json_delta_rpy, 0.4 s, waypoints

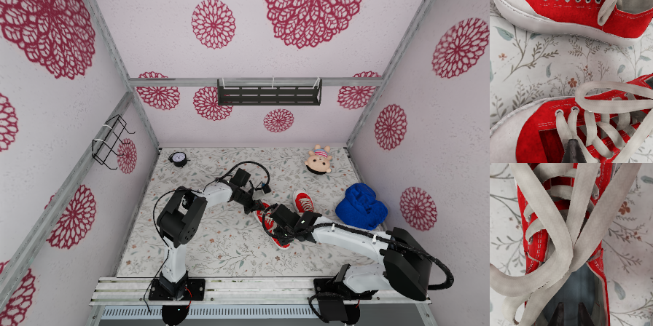R 192 -99 62, 29 13 -95, 46 -89 2, 12. L 302 -25 67, -9 -75 -66, -96 -11 25, 0. Camera -122 57 890, 64 0 -77, 0 -100 0

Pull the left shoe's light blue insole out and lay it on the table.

{"right": {"position": {"x": 1.9, "y": 2.9, "z": -22.7}, "rotation": {"roll": 0.8, "pitch": 0.7, "yaw": 1.0}, "grip": 0.35}, "left": {"position": {"x": -1.0, "y": 0.5, "z": -15.9}, "rotation": {"roll": 0.8, "pitch": 0.4, "yaw": 1.1}}}
